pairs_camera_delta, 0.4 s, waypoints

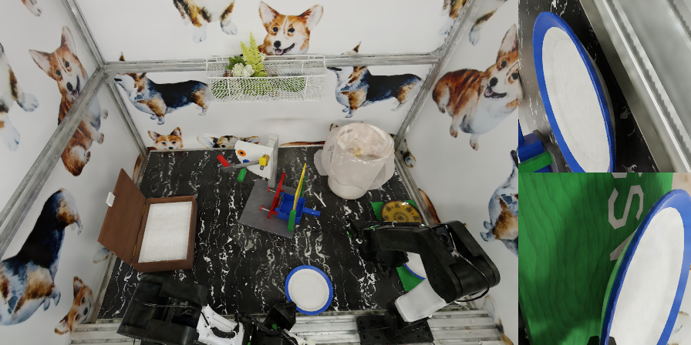R 465 284 869, 81 30 51, 59 -54 -61, 4. L 90 400 782, 56 -14 82, -38 83 40, 28. Camera 894, -1 -63 -77

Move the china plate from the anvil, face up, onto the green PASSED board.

R: position x=-1 y=+8 z=+7 rotation rx=+0.3 ry=-0.4 rz=-0.2 grip=-4 | L: position x=+7 y=+3 z=+5 rotation rx=-1.5 ry=+1.1 rz=+0.2 grip=-1
